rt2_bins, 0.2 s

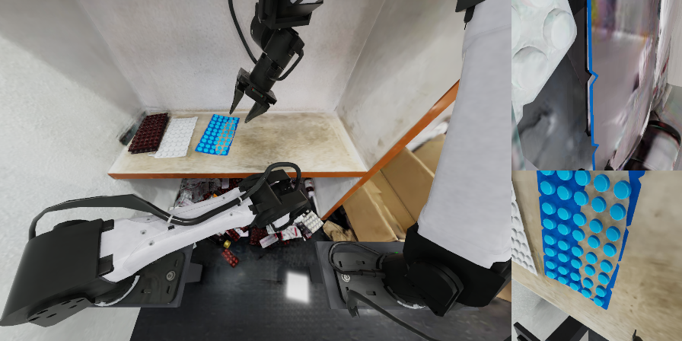R 357 47 455, -14 57 -81, 2 -82 -58, 43. L 319 -173 20, 76 -32 -56, 51 -24 83, 8. Camera 1 1 688, 58 1 -81, 0 -100 -1

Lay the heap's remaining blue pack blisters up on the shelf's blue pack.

0 128 128 128 128 128 128 137 124 130 128 128 129 125 243
